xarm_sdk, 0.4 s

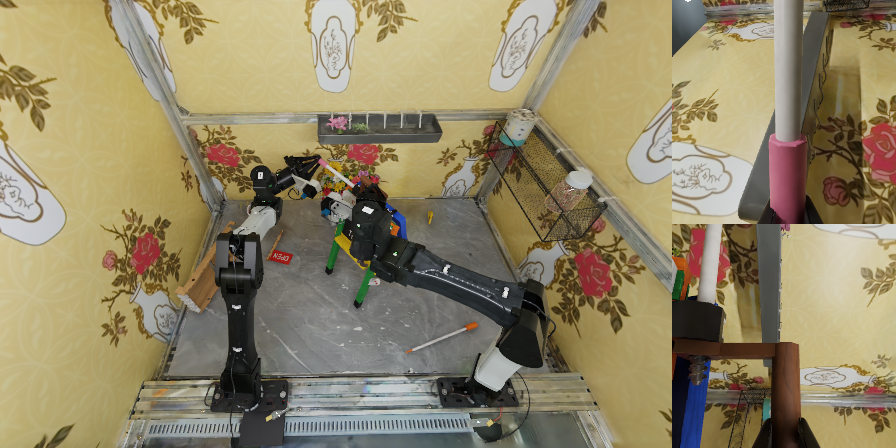R 373 -29 416, 98 -21 -1, 1 1 100, 15. L 577 121 358, 44 -86 25, 14 -21 -97, 15. Camera -140 64 889, 65 0 -76, -1 -100 -1
right.set_servo_cartesian([372.7, -28.8, 416.3, 90.4, 0.4, 77.9])
right.set_gripper_position(137)
left.set_servo_cartesian([576.7, 120.8, 357.9, -75.4, 1.4, -152.8])
left.set_gripper_position(139)

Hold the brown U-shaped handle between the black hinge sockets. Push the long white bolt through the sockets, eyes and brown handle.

right.set_servo_cartesian([373.4, -28.9, 419.3, 90.3, 0.7, 78.3])
right.set_gripper_position(0)
left.set_servo_cartesian([578.4, 114.8, 362.1, -75.6, 3.4, -155.2])
left.set_gripper_position(0)
